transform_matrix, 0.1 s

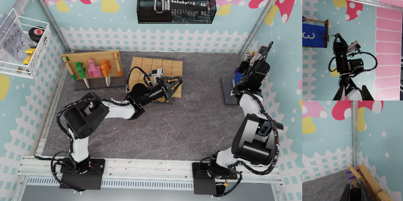R 456 -465 280, 92 -37 -12, -37 -93 1, 14. L 328 -124 269, 43 -87 25, 4 29 96, 23. Camera -139 -19 922, 48 2 -87, 4 -100 0
right matrix: 0.116 -0.367 0.923 0.456 -0.037 -0.930 -0.365 -0.465 0.993 0.008 -0.122 0.280; gripper: 0.014
left matrix: 0.904 0.041 0.426 0.328 0.397 0.291 -0.870 -0.124 -0.159 0.956 0.247 0.269; gripper: 0.023

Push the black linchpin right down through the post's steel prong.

right matrix: 0.105 -0.392 0.914 0.448 -0.048 -0.920 -0.389 -0.459 0.993 -0.003 -0.115 0.275; gripper: 0.011
left matrix: 0.904 0.040 0.426 0.328 0.398 0.291 -0.870 -0.124 -0.159 0.956 0.247 0.269; gripper: 0.024
